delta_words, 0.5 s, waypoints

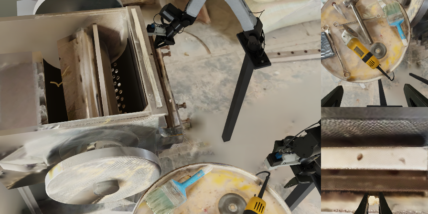R -20 1493 1254, -64 76 -16, -22 2 98, 16. L 356 1112 451, -47 87 -17, -30 3 95, 92. Camera 1433, 0 85 52, 100 0 0

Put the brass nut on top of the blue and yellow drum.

R right 5 up 23 tipleft 1 close 5 L right 0
